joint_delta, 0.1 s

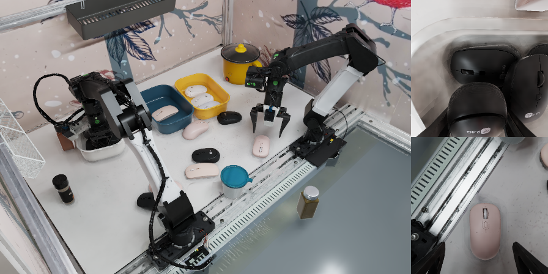R joints 32 68 39 -62 -28 -92, 95 -153 78, -26 40 -88, 83 55 0, 86. L joints -2 129 110 -65 3 -70, 461 287 64, 10 -5 -99, 93 -35 11, 60. Camera -421 578 859, 55 -48 -68, -66 -75 -1

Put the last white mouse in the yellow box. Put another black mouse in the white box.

R500500500500500500501 L501505494515495497513
